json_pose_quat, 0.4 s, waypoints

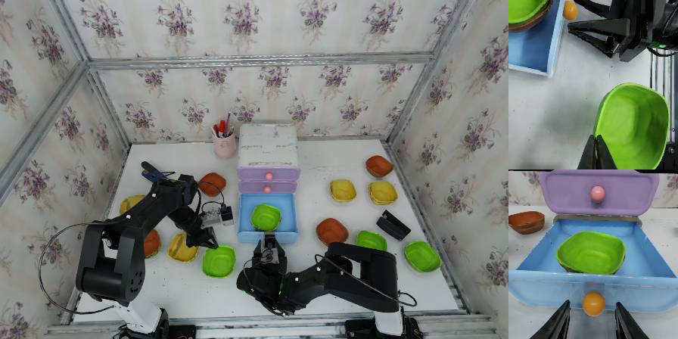R 252 -4 45, 96 -2 -28, -2 -100 0, 47. L 231 160 93, -24 -52 -82, -92 -14 36, 4. Camera -129 51 877, 64 -2 -77, -3 -100 0
{"right": {"position": [0.252, -0.004, 0.045], "rotation": [0.007, 0.799, -0.008, 0.601], "gripper": 0.047}, "left": {"position": [0.231, 0.160, 0.093], "rotation": [0.292, 0.752, -0.587, 0.070], "gripper": 0.004}}

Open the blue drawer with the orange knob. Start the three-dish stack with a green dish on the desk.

{"right": {"position": [0.253, -0.006, 0.044], "rotation": [0.014, 0.800, -0.007, 0.600], "gripper": 0.048}, "left": {"position": [0.230, 0.162, 0.092], "rotation": [0.286, 0.752, -0.590, 0.069], "gripper": 0.000}}
